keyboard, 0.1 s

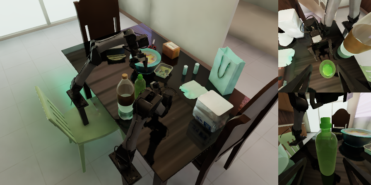R 47 909 889, -69 1 73, 73 4 69, 91. L 15 783 940, 32 64 -70, -92 5 -38, 63. Camera 1038, 0 72 69, 100 0 0

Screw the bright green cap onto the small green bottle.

L> s1
